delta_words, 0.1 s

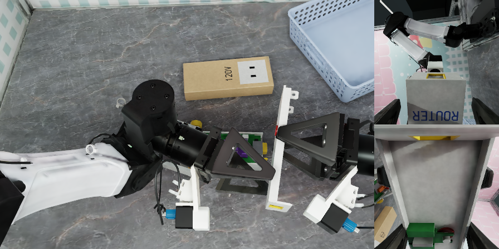R 101 483 222, -97 4 23, -7 -99 -12, 72. L 62 491 170, 88 1 -47, 4 99 11, 91. Camera 713, -8 88 47, 100 9 0

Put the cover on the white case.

R right 0 close 10 L right 7 up 2 near 1 tipright 1 open 1
